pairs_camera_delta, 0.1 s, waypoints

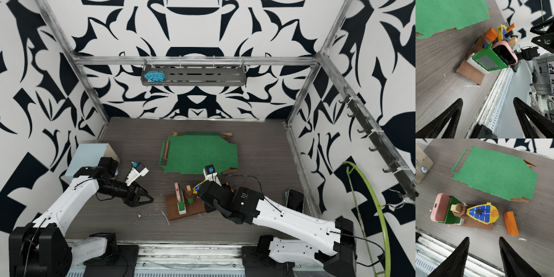R 13 203 733, -26 3 96, 93 -26 26, 49. L -239 229 775, 78 38 49, 51 6 -86, 90. Camera 914, 1 -62 -78

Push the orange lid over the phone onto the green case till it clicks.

R: position x=+38 y=+18 z=+18 rotation rx=-2.5 ry=-0.9 rz=-5.0 grip=-1 | L: position x=+1 y=-1 z=+0 rotation rx=+0.0 ry=-0.4 rz=+0.2 grip=+1
